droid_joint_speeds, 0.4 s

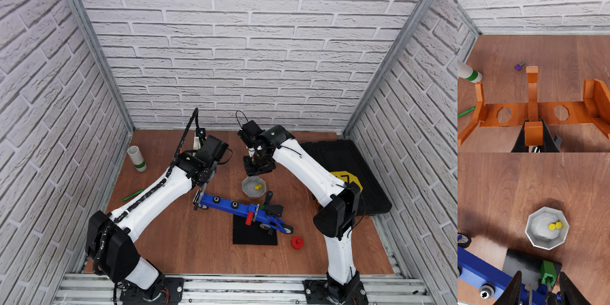R joints 39 120 126 -82 7 23, 360 -39 192, 24 6 -97, 25 -97 0, 39. L joints -34 88 81 -47 -37 -29, 376 169 239, 73 22 -65, 17 -97 -14, 10. Camera -115 66 891, 63 -1 -78, 1 -100 2

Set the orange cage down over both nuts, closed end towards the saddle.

[0.00, 0.00, 0.00, 0.00, 0.00, 0.00, 0.59, -0.65, -0.55, -0.85, 0.52, -0.06, 0.09, 1.00]
